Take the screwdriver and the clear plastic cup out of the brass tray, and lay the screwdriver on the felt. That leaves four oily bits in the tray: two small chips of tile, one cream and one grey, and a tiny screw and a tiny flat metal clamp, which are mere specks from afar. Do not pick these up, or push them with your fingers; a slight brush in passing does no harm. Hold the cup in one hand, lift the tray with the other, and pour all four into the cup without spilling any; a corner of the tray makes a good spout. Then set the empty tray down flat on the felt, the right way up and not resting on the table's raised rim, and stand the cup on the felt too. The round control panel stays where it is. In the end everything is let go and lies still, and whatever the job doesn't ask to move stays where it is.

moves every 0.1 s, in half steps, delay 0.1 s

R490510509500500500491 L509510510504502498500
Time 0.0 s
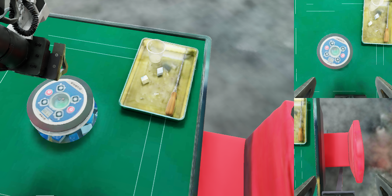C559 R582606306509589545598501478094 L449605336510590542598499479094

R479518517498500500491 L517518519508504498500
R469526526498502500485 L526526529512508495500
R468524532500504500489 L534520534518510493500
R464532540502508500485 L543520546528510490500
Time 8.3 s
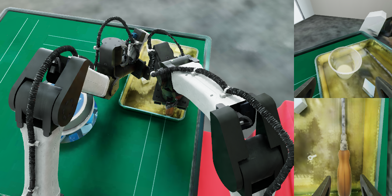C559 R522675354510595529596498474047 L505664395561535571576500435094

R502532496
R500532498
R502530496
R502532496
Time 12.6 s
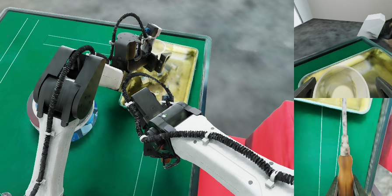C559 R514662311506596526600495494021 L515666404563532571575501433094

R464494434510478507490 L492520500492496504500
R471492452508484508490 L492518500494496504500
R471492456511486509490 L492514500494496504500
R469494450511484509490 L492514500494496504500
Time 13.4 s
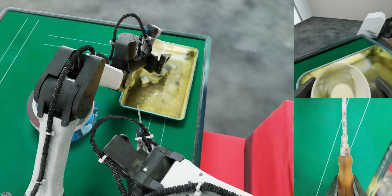C559 R503664291500596528598495517021 L515668404563533570575500433091

R464500436507480510490 L492512500496496504491
R462514434507478510490 L492510500496496504485
R467526442507482510490 L492510500496496504485
R476526459507488510490 L492510500496496504492
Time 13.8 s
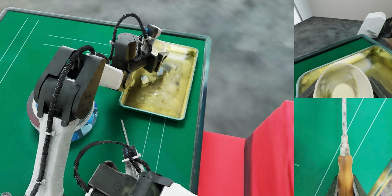C559 R498666280496596528595495530021 L515668404563533570575500434069

R483532481507496512490 L492510500496496504484
R488538499507500512490 L492510500496496504484
R492544502507502510490 L494510500496496502486
R492534502504500508490 L494510500496498502486
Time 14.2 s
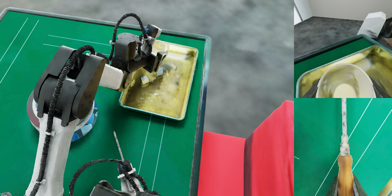C559 R496672275494596528594496534020 L515668404562533571575500434065

R490528505504500508490 L494510498496498502486
R492522506504500508490 L494510498
R496524504504502508490 L494510498
R500526504504502506490 L494510498
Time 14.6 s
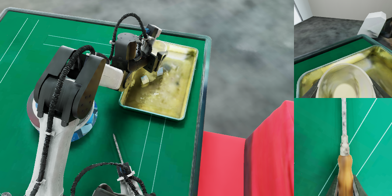C559 R495676275493596529594497534020 L515668404562533571575500434065

R500522504504500506490 L494510498
R498520504504500506490 L494510498
R498520504504500506490 L494510498
R500518504 L494510498
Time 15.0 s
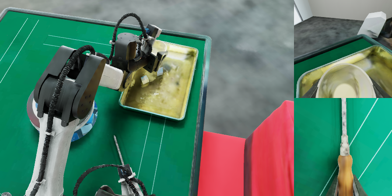C559 R495679275493595529594497534021 L515668404562533571575500434065

R500512502 L496510498
R500506502 L496510498
R500504502 L494510498
R502504502 L496510498
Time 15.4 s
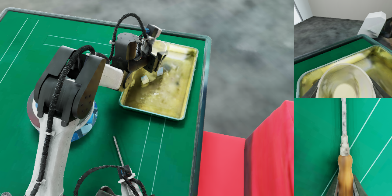C559 R495680275492595529594497534021 L515668404562534571575500434065

R504504502 L496510498
R504504502 L496510498
R504504502 L496510498
R504504502 L496508498
R504504502 L496510498
R504504502 L496508498
R502502502 L496508498
L496508498
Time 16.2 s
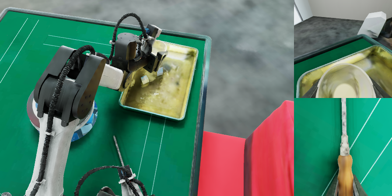C559 R495681276492595530594498534021 L515668404562534571575500434065

L496508498
L496510498
L496508498
L496508498
L496508498
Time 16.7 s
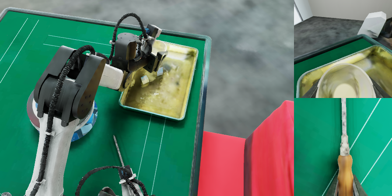C559 R495681276491595531594498534021 L515668404562534571575500434065

L496508498
L496508498
L498508498
L498508498
L498508498
R502496500498500498527 L498500498
R502492500498500498527 L498492498
R502482500498500498522 L498472498
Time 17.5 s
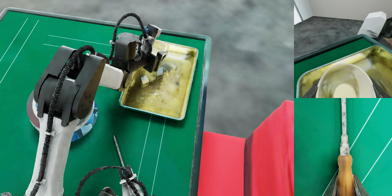C559 R495681276490595531594499534035 L515668405562534571575500434065

R500472500 L498454498
R500450500 L500426496
R498428500 L502400494
R503402512498502504500 L500376470508500496490
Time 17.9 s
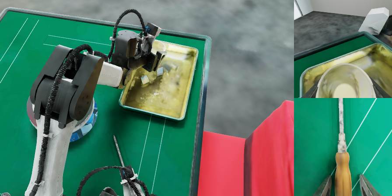C559 R496679276491595531594498534046 L513668404559541570577499436065

R511388523498504504500 L499352448516498493490
R517416517 L504366456520500491490
R536442530492504500500 L509388447521500489490
R550466539490504501500 L507418442519500489490
